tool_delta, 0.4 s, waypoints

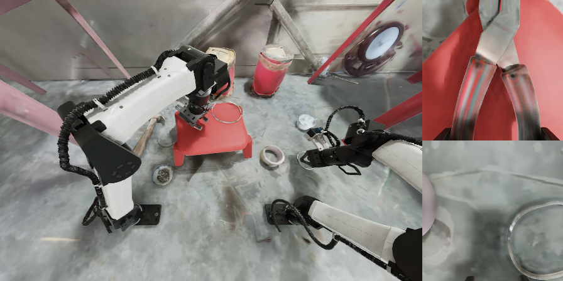R 412 495 167, -7 97 23, 99 4 16, 32. L -70 386 308, -22 95 24, 62 -5 78, 64. Camera 564, -1 88 47, 100 1 0

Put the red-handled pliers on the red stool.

R501511537496499504501 L495492509505499501459
